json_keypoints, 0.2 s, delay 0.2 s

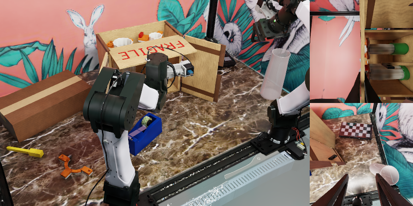R 223 -372 273, 59 -11 -80, -18 -98 0, 63. L 332 -11 248, 85 -52 0, 0 0 -100, 6. Camera -474 480 797, 67 -40 -62, -51 -86 0
{"right": {"points": [152.1, -359.1, 369.1, 230.8, -331.5, 273.4, 215.7, -412.9, 273.3]}, "left": {"points": [229.3, 51.1, 247.4, 331.8, -11.4, 234.5, 331.8, -11.3, 260.6]}}

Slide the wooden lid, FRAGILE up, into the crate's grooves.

{"right": {"points": [152.1, -359.4, 369.0, 230.9, -331.2, 273.4, 215.9, -413.3, 273.3]}, "left": {"points": [237.6, 45.7, 247.0, 341.6, -14.0, 236.1, 341.7, -14.2, 256.1]}}
